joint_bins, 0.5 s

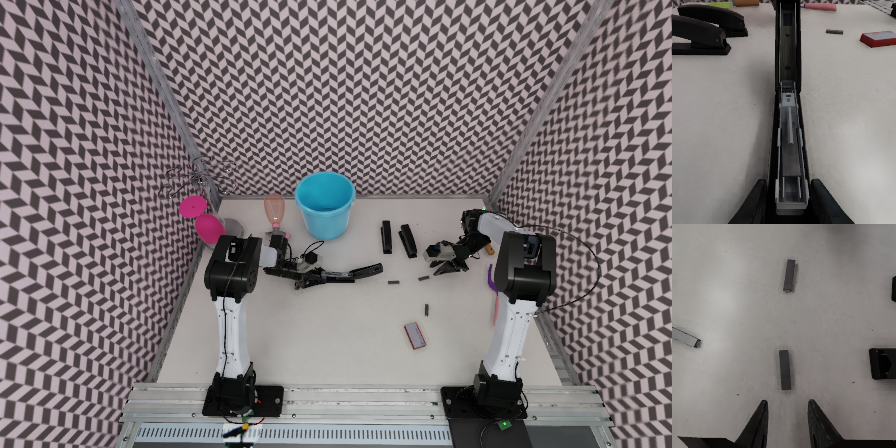R joints -7 126 93 -70 -33 -113, 373 -257 48, -13 57 -81, 98 21 -1, 30. L joints -5 128 66 -16 67 76, 365 115 12, -1 -92 -38, -100 0 2, 31. Camera -120 53 885, 64 2 -77, 1 -100 -2

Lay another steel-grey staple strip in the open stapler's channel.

132 133 120 140 127 127 81 128 128 128 128 128 128 52
